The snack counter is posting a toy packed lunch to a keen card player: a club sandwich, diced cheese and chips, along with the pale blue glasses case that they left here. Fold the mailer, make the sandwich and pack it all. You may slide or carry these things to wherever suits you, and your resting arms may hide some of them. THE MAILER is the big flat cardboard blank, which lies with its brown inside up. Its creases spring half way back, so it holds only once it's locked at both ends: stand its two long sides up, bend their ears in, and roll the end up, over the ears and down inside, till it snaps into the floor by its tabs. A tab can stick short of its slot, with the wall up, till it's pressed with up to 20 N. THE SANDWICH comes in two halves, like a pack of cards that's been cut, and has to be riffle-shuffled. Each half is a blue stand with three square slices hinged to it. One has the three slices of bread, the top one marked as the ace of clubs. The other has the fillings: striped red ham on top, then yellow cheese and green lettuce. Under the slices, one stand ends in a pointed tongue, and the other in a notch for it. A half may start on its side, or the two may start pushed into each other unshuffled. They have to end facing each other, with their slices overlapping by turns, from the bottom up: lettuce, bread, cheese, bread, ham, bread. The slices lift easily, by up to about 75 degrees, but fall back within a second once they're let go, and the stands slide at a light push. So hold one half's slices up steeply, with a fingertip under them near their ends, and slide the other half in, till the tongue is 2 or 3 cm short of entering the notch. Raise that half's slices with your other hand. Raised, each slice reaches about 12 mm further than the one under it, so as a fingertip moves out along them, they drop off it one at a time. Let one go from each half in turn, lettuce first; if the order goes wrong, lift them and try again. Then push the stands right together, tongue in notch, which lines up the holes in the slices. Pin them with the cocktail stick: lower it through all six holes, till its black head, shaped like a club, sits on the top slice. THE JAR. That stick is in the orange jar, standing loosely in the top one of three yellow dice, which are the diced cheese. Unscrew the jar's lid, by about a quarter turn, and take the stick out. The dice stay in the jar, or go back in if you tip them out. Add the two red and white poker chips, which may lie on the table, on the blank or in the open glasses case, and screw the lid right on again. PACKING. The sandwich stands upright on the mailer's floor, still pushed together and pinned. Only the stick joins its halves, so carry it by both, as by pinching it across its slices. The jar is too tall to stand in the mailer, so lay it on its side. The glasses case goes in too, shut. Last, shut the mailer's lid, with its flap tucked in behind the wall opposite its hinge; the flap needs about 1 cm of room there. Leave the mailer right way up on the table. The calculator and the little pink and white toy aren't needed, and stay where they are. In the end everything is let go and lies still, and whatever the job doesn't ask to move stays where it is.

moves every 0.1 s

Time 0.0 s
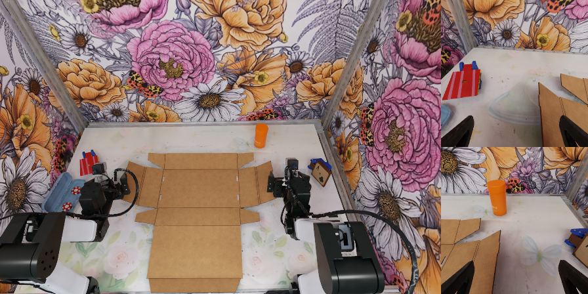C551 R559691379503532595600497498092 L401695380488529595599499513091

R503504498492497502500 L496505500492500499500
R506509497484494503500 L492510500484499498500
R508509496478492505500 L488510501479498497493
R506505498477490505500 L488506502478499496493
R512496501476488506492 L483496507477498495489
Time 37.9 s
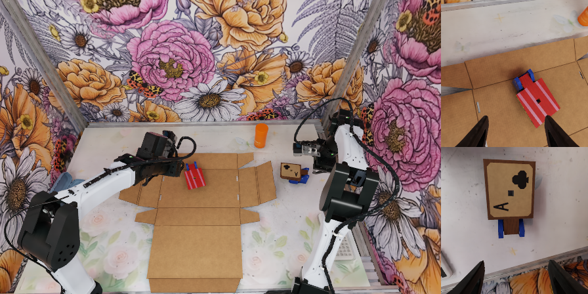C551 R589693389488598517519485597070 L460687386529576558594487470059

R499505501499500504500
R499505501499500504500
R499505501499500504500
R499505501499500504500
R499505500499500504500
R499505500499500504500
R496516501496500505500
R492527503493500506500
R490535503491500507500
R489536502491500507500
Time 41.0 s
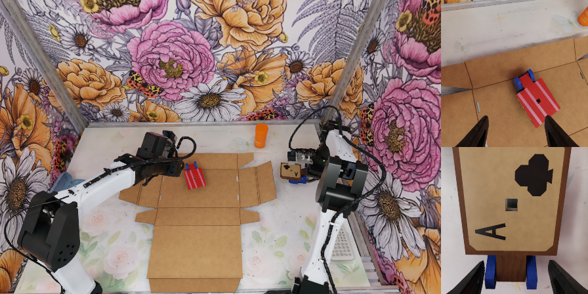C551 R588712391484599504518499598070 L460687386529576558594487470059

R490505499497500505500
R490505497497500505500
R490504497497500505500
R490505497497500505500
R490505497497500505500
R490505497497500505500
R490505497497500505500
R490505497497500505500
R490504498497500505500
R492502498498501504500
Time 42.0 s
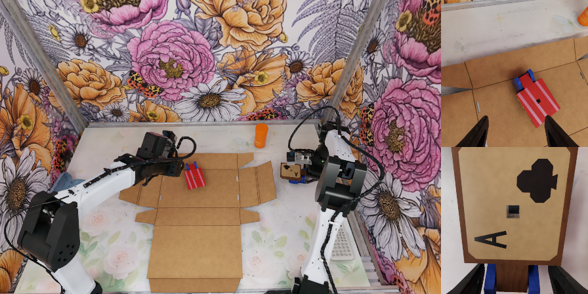C551 R586714391482598502517501598070 L460687386529576558594487470059

R495499499
R497498499
R498498499
R498498499
R498498499
R498498499
R498498499
R498498499
R498498499
R498498499
R498498499
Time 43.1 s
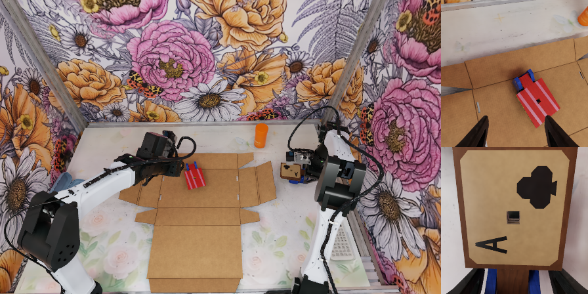C551 R586714391480598502518502598070 L460687386529576558594487470059

R499498499
hold
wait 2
R500499500500500500492
R500499500500500500492
R500499500501500499484
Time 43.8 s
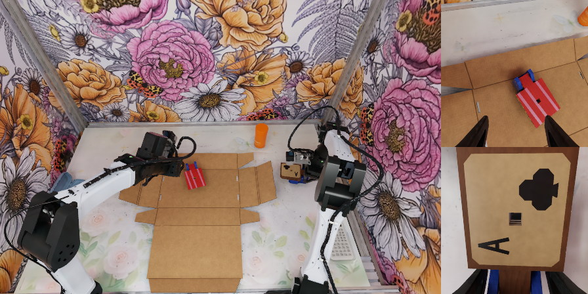C551 R585714390480598501518502598060 L460687386529576558594487470059

R501499501501500499484
R501499501501500499484
R501499501501499499484
R501499501501499499484
R501499502501499499484
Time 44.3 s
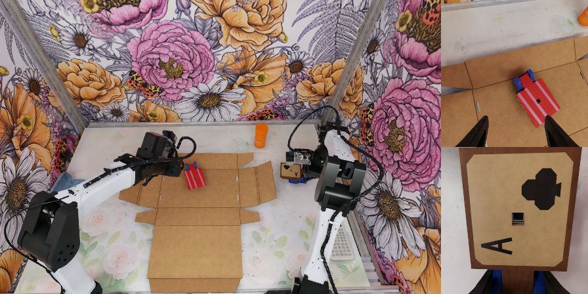C551 R585714390479598501519503598042 L460687386529576558594487470059

R501499502501499499492
R501499502501500499492
R501499502501500499492
R501499502
R501499502
R501499502
R501499502
R501499502
R501499502
R501499502
R501499502
R501499502
R501499502
R501499502
R501499502
R500485498 L501497498502507498495
R499470494 L502494496505513495495
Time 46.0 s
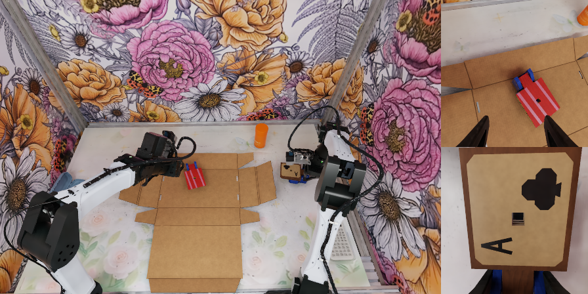C551 R585714390480598501519503598042 L460687386531576557594486468057

R498465492 L502492496506514494500
R498451491503499500490 L502490495508517494491
R499440491505500499490 L503489495509520494492
R499437492506500499490 L502491493509521494495
R493437492506502500490 L500492492509522494491
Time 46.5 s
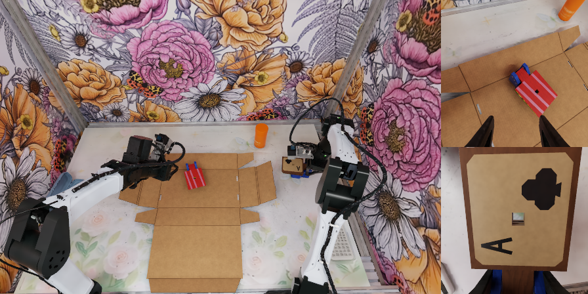C551 R585703389481598504518500598042 L457687383543571555587483454047

R487440491506505500490 L500492490510523494492
R483447490505506501490 L501492489509523495495
R471455490504511502490 L501491489510523495491
R463462490503515503490 L501491489510523494492
R461470489502516504490 L501492488509522494495
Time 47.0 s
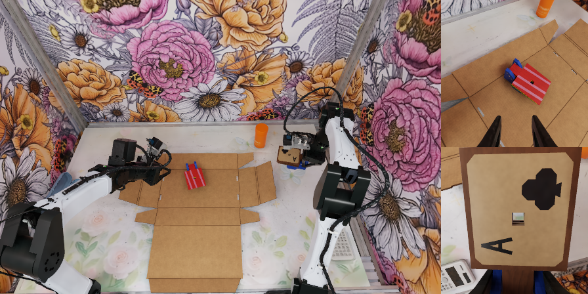C551 R576686388483598511528494596042 L453686380559564549573482435031

R459477489501518505490 L500493487508522494492
R460481490501520506490 L500493486508522494492
R463483492502521506490 L500495485507521494500
R461485492503521506490 L499497482505521494491
R459486493505522506490 L499499480504522494492
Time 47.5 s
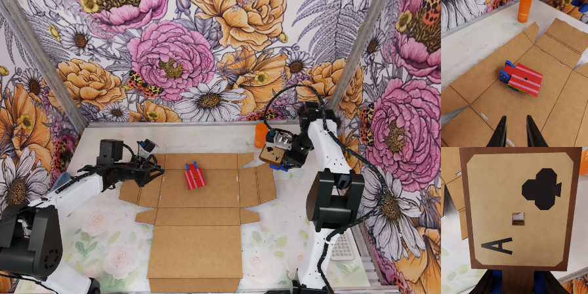C551 R559683383482598512547498588042 L449684378571556542558486420018

R462488494505521505490 L499501479503521494500
R462492494505521505490 L499501480502521494493
R463495495505522504490 L499502481501520493493
R464498494505523504490 L498502482501520493500
R463498495505523503490 L496501488504519494493
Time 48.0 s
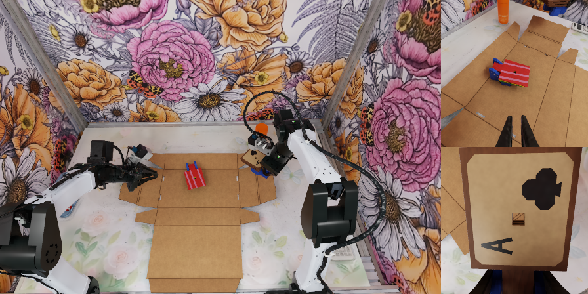C551 R542684376482597515565500576042 L445684373580552531542488410005

R464498496506523503490 L495499493506519495495
R464498497506523503490 L495498496508518495500
R464497496506524504490 L499499495505514495500
R463495496506524504490 L503501492502511495500
R463493497507524504490 L506501492499508495500
